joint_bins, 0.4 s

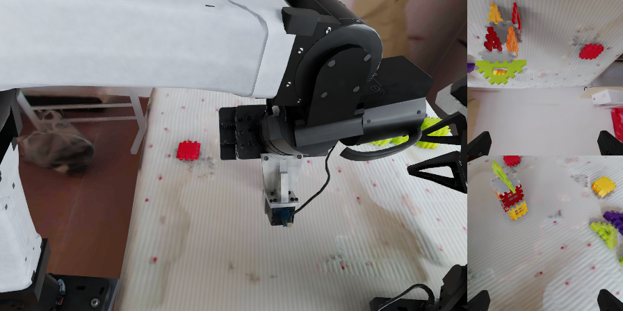R joints -30 73 52 -69 -49 -90, 233 -295 168, 38 66 -64, 87 -50 -1, 94. L joints -75 108 101 -78 -42 98, 203 -18 212, 67 11 -74, -15 99 1, 93. Camera -99 22 501, 67 1 -75, 5 -100 3

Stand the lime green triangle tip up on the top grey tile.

128 128 128 128 128 128 255 128 128 128 128 128 128 254
